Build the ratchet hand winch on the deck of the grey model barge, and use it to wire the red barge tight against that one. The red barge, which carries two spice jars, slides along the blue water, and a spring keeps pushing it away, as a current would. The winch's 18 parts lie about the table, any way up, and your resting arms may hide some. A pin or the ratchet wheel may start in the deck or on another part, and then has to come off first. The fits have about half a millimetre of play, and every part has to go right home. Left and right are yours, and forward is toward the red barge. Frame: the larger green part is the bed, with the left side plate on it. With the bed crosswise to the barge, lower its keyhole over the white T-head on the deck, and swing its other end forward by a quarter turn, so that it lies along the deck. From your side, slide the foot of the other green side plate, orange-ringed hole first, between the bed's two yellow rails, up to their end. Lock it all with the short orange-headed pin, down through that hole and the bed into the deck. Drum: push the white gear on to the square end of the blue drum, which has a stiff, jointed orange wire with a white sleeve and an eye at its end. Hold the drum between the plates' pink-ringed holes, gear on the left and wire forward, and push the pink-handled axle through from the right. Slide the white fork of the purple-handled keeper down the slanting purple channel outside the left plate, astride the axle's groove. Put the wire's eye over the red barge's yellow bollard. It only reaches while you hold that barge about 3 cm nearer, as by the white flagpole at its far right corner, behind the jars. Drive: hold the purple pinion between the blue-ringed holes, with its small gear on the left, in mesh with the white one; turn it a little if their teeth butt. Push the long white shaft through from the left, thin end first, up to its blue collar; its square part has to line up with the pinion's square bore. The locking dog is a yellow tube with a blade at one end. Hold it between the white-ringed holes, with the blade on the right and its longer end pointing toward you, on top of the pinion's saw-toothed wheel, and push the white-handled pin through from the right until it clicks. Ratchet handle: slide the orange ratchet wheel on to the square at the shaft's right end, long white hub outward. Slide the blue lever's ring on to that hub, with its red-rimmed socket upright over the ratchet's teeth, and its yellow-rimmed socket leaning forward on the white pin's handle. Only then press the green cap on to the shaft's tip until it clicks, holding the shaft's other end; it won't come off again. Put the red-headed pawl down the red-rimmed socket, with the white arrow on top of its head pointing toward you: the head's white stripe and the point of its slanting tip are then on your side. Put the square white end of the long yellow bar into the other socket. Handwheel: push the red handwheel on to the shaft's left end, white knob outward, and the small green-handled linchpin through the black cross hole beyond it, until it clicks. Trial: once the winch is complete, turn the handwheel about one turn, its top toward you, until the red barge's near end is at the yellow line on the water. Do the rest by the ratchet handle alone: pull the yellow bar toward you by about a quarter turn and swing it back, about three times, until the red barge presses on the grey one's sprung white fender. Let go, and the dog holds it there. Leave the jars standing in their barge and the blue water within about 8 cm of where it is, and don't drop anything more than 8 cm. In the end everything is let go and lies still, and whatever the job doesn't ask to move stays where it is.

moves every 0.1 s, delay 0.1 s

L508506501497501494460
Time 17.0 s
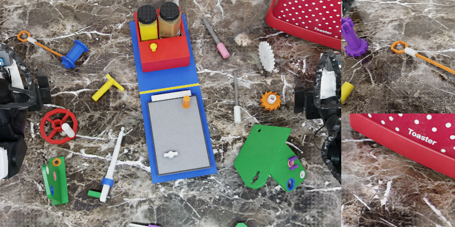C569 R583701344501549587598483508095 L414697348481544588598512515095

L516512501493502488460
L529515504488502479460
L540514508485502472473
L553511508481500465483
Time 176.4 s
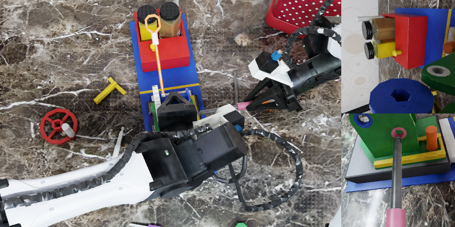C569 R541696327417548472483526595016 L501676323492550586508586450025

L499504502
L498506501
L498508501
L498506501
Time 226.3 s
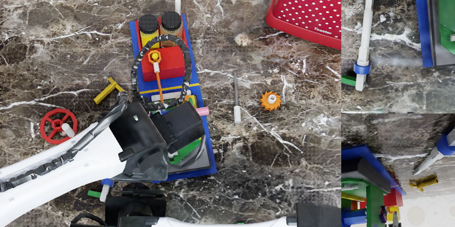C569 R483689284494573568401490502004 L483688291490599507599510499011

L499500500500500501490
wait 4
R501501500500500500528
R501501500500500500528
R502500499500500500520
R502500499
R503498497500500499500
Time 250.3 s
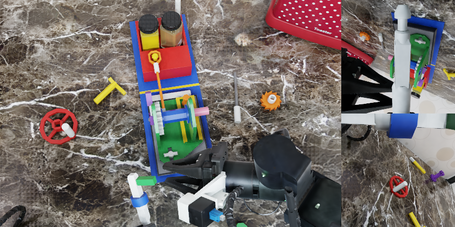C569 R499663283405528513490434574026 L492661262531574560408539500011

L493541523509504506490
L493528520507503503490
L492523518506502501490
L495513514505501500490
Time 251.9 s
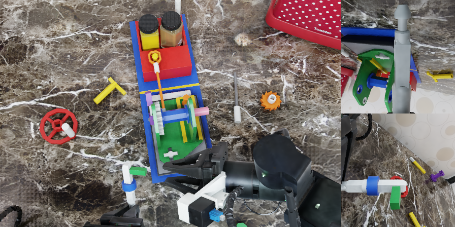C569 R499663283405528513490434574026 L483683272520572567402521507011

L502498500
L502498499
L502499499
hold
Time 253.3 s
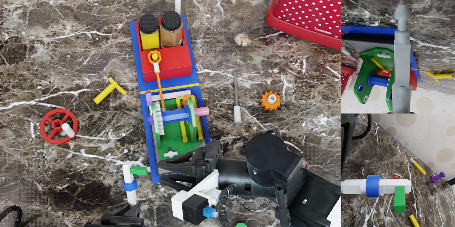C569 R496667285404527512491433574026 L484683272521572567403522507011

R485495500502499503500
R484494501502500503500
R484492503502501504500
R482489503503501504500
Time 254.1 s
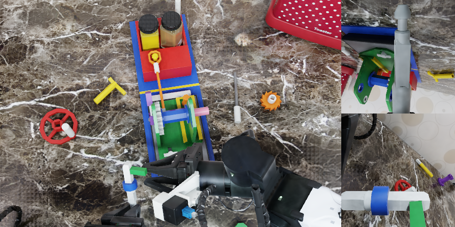C569 R489672285405529510488434574026 L484683272521572567403522506011

R488482501503500505500
R490481501503499506500
R491480500503499506500
R491480500503499506500
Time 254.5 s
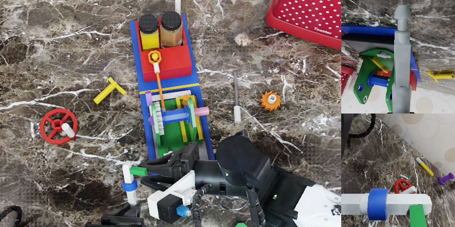C569 R488673285405529511488434574026 L484683272521572567403522506011

R492480500503499506500
R492480500503499506500
R492481499503499505500
R493483498503498505500
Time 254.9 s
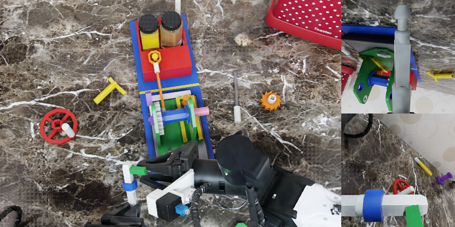C569 R488672286405529512490434575026 L484683272521571567403522506011

R495485496503498505500
R496487495503497504500 L500502498
R496488495503497504500 L500502498
R496488496502497504500 L501502498
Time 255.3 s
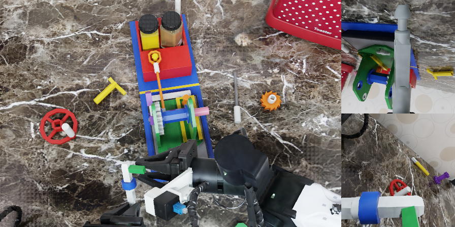C569 R487671287405528514491434574026 L484682273520570568403522506011

R497489496502497504500 L501502498
R499493497501498503500 L501501498
R502501499
R508518506497504494500 L499499502
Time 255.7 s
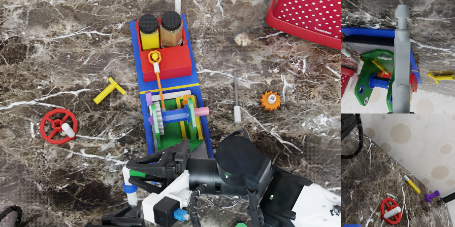C569 R484663284402518508492429570026 L484683272521572566403522507011

R508523509496505492500 L498499502
R507523507496505492500 L498499502
R507522507497505493500 L498499502
R506518505497504494500 L498499502
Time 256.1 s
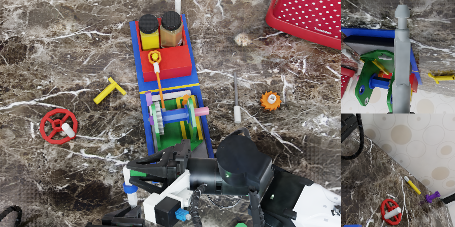C569 R484664284402520508492430571026 L484683272521572566403522507011

R504513503498502496500 L498499502
R502505502 L498499502
L498499502
L498499502
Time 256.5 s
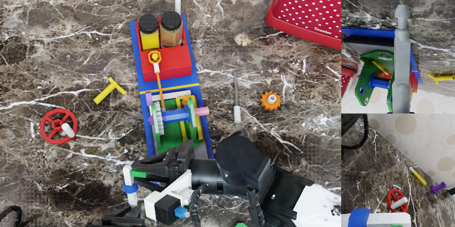C569 R486668285403524510491432573026 L484683272521572566403522507011

L498499502
L498499501
hold
R499500500501500500474
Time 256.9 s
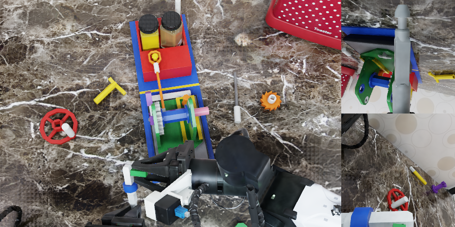C569 R486668285404524510490432573026 L484683272521572566403522507011

R499500500501500500474
R499500500500500500490
R499501499500500500491
R499501499499500500492
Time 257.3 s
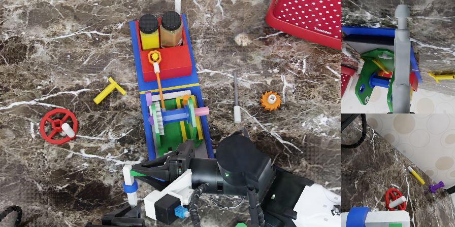C569 R486667285403524511491431572009 L484683272521572566403522507011

R500501499499500500492
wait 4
R501502500499500499492 L495502502500499502490
R503503499499501498492 L489504503500498504490
R504502499 L490504502500498504490
R505502500499500498492 L491504502500498504490
R506500500499499499492 L491504502500498504490
R505500499 L492504502500499503490
R506500500500499500492 L494504502
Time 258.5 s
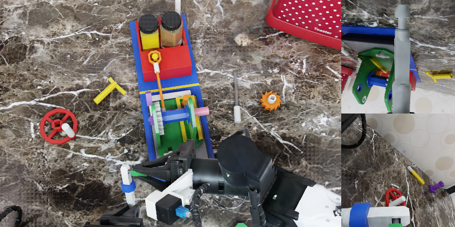C569 R486667285403524511491431572009 L483683272520572567403522506011

R506500501500500501492 L495503502
R506500501500501500492 L497502501
R506501501
R505500500
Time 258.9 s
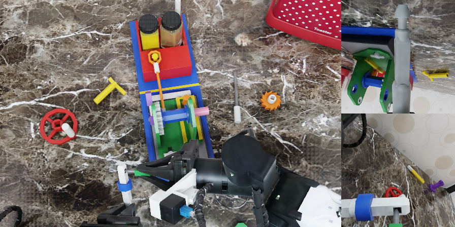C569 R488667285403523511492431572009 L482684273518572567402520505011

R505499499500501499492 L502500499
R504496500 L502500499
R504492500501499501492 L502500499
R503492501 L502500499
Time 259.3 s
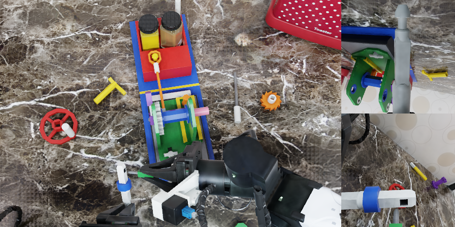C569 R489669285404525512491432573009 L481684273518572567402519505011

R502493500
R500493499
R500492498502498502492
R500491498502498502492
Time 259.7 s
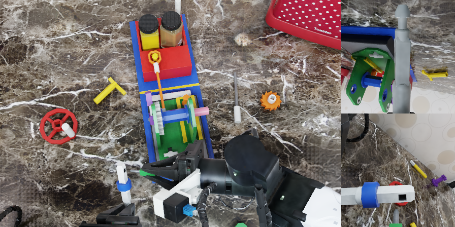C569 R490669286404526512491433574009 L481684273518572567402519505011

R500492498502498502492
R500492498
R499494499
R499495500
R499496501
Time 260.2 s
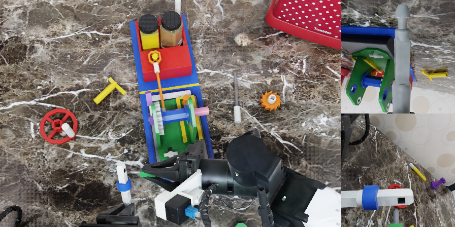C569 R490668285404525511491432573009 L481684273518572567402519505011

R499497501
R499497501
R499497501
R499497501
R499497501
R499497501
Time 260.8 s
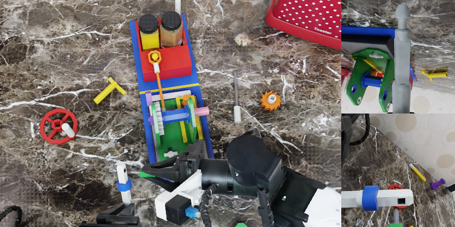C569 R490668285404525511491432573009 L481684273518572567402519505011

R499498501
hold
hold
hold
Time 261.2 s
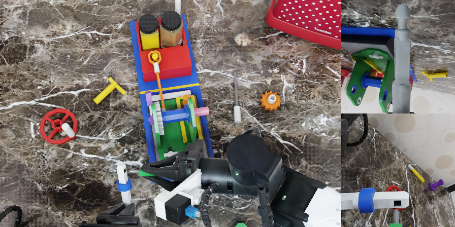C569 R490667285404524511491431572009 L481684273518572567402519505011

hold
R505501499498500499492 L500500500
R510502498496501499492 L499501500500499500490
R509513495488502498492 L494501504497495500490
R506525491480502496492 L489501508495492499490
R501553486467504491492 L478500516492484497490
R498573484458506486492 L469498520489478495490
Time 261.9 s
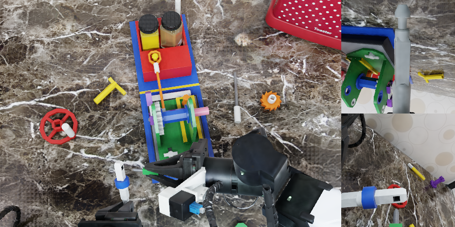C569 R491667285404525511493438578009 L480684275515574566402520500011

R498584480455508483492 L455497523486470492490
R500581479457511483492 L447497523483464490490
R502568481464511486492 L441497517482460487490
R503558484470511488492 L439497511482458485490
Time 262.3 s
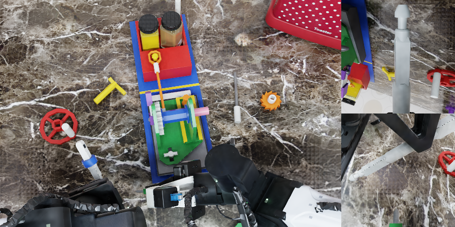C569 R490691280411545502491477597009 L466682285502581559411528464011

R503545489480509492492 L444498501483457483490
R503536491488506495492 L450499495484457481490
R503527493494504497492 L462500491486456480490
R504522495497502499492 L470499490488455478490
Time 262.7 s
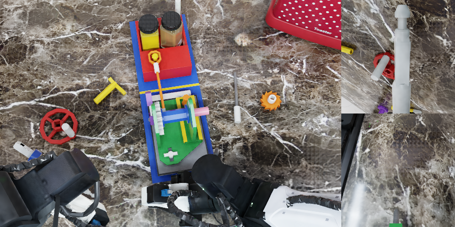C569 R491705277416554498497498600009 L446681288492589545445533423011

R504517495 L480499491489454477490
R505516495499501499492 L486499493490453477490
R505514495 L494499496491452477490
R505513495 L499500499491451478490
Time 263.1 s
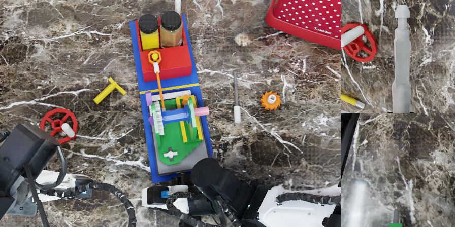C569 R490709276416554499498499600009 L436681287491594532496532405011

R506513494498500498492 L504501503491450479490
R507512494498500497492 L506503507490449479490
R507510494498500497492 L510503511490448481490
R506510494498500497492 L513502515490447481490
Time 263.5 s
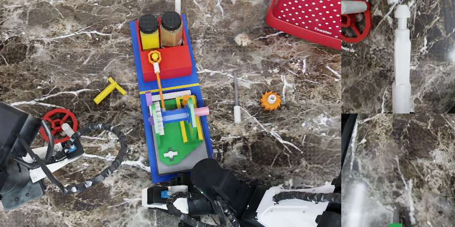C569 R490710276416554499498498600009 L435682288495598520548520414011

R506510494498500497492 L519495521491447482490
R506510494498500497492 L523488525492445482490
R506510494498500497491 L533475532493448483490
R505508495 L540466534493450484490
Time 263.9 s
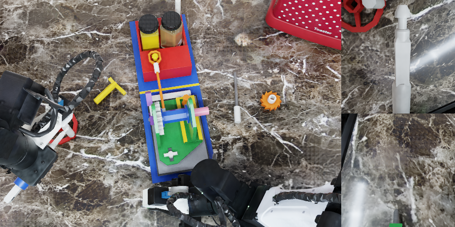C569 R491711276416555498498499600009 L439682295501600509586504448011

R502504498 L549455532495459485490
L555449527497467485490
L562451522499475485490
L566457520499480485490
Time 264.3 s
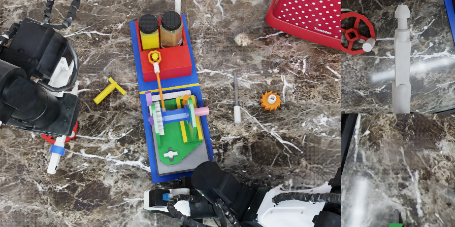C569 R492712275417555498498500600009 L455666309513598514598490482011

L563490520497485488490
L557520523495488491490
L532556520493491497490
L513575520494494500490
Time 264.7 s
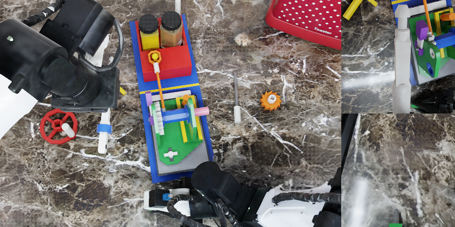C569 R492712275417555498498500600009 L473663315521597515598480494011

L495583509493496502490
L487579505495498502490
L485570499496499502490
L486563494497500501490
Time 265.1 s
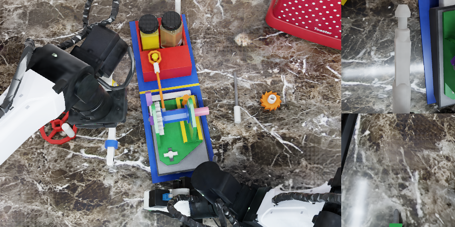C569 R492712275417555498498500600009 L470689314515599505599485501011

L489551493498501501490
L490544493498501500490
L495535498
L497532500499500500490
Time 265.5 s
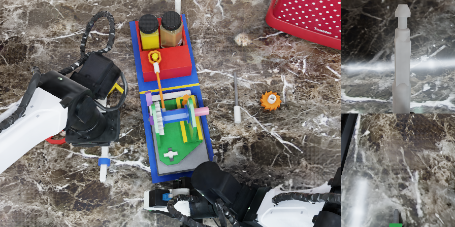C569 R492712275417555498498500600009 L464705310512599501599488502011

L500527500
L501522499
L500517498498500500490
L499515497
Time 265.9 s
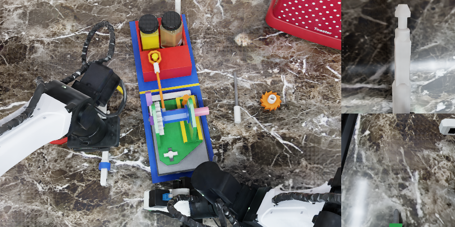C569 R492712275417555498498500600009 L463712310512599501599488502011

L499512496
L498510495497501501490
L499508496497501501490
L499508496497500501490
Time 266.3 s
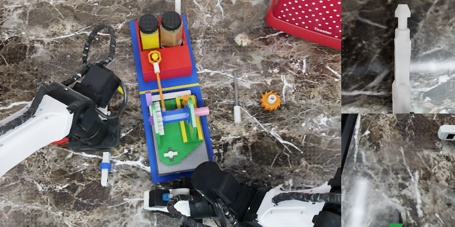C569 R492712275417555498498500600009 L464713310512599501599488502011

L499507496
L499506496
L499505496
L499504497
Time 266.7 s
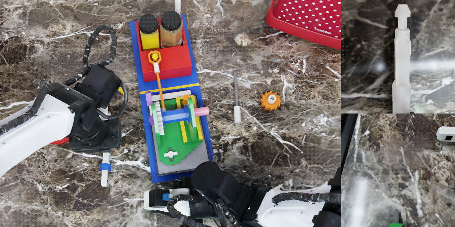C569 R492712275417555498498500600009 L463714310511599500599489502011

L499503497
L500502497
L500502497
L500502498
L499502498
L500502498
L500502498
L499502498
L499502498
L499502498
R501501500500500500528 L500501499499500500514
R501501500500500500528 L500500499500500500512
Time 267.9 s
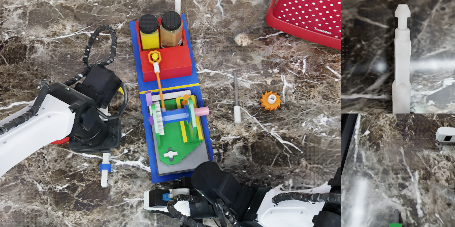C569 R492712275417556498498500600012 L463715309511599499599489502012

R500499500500500500521 L499499499499500501510
R500500500500500500500 L500500500500500500500
L500500500
hold
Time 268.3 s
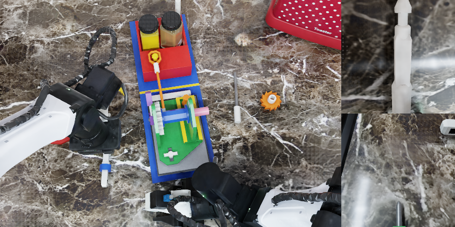C569 R493713274418557497497501600036 L463716309512599498599488502022

hold
hold
L500500500
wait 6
L499493500499501500524
L497486499499501501524
L492477515502502501513
L487469530505502500500
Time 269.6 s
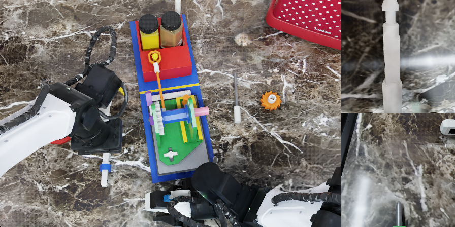C569 R493713274418557497497501600036 L464715308514599496599486502045

L481461558512502498500
L476458574517503497500
L466460578518503498500
L459461577518504499500
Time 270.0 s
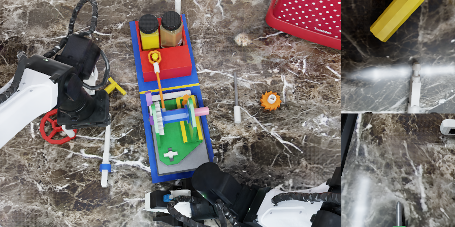C569 R493713274418557497497501600036 L457707325516599504599484504045

L450462573518504501500
L446462570519504503500
L440462564519504505500
L436461560519504506500
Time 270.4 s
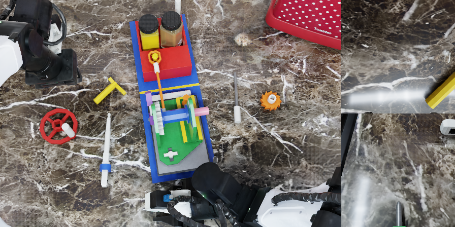C569 R493713274418557497497501600036 L440700347517597518598482504045

L430461555519503507500
L426461551519503509500
L424462543518502510500
L423463540518502511500
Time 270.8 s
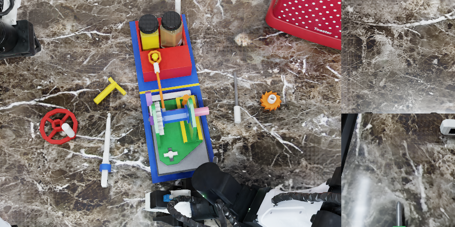C569 R493713274418557497497501600036 L417694362511594532599486504045

L428465534517502511500
L432466530516502512500
L445473525515502511500
L456478522514502510500
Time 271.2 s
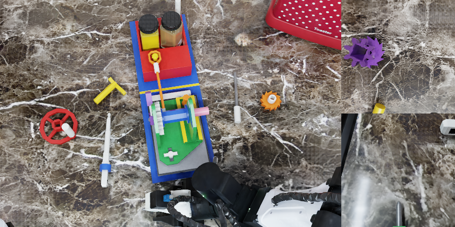C569 R493713274418557497497501600036 L393690369504591541600493506045

L474486517511502508500
L486491514508501506500
L493490513507501505500
L495488511506501504500
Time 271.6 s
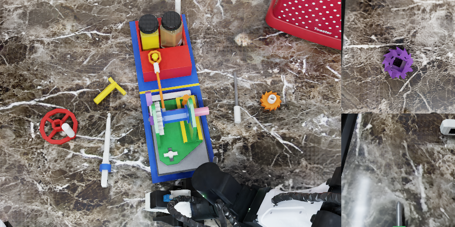C569 R493713274418557497497501600036 L385691371501590544600496506045

L496486511506501504500
L496484511507501504500
L496483511507501504500
L496483510507501504500
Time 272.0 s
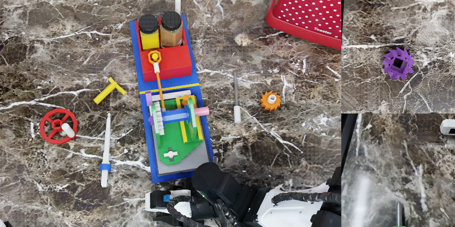C569 R493713274418557497497501600036 L385692371500589545600497506045

L497484508506501503500
L497485506505501503500
L498487504503500502500
L498488503503500502500
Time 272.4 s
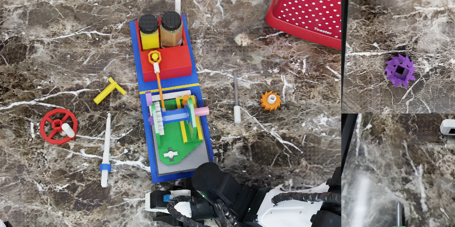C569 R493713274418557497497501600036 L385691373499588547600498505045

L498488502
L498489502
L499490501
L499491501
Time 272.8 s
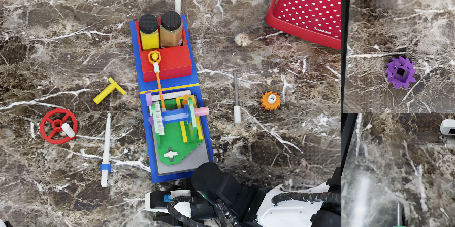C569 R493713274418557497497501600036 L384690373499588548600498505045

L499493500
L499497500
hold
L500503499
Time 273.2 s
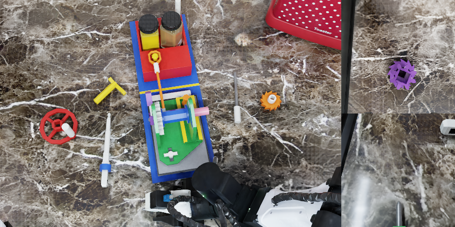C569 R493713274418557497497501600036 L384688374498587550600500505045

L500503499
L500503499
L500502499
L500502500
L501502499
L501502499
L500502500
L500507504
L500512508501501499500
L501520513501502499500
L502528517
L504537518498503498500
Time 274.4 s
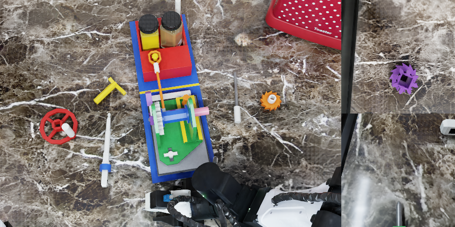C569 R493713274418557497497501600036 L383687375497585552600501505045

L506542518497503497500
L506537516497503498500
L505529515
L504522513
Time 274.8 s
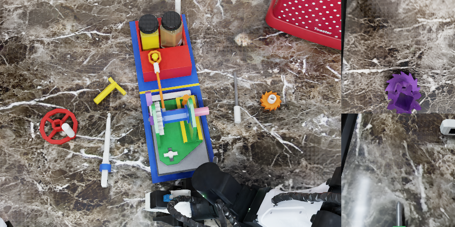C569 R493713274418557497497501600036 L384697379498587550600500504045

L503521511
L503519508
L503518505
L504517504498501498500
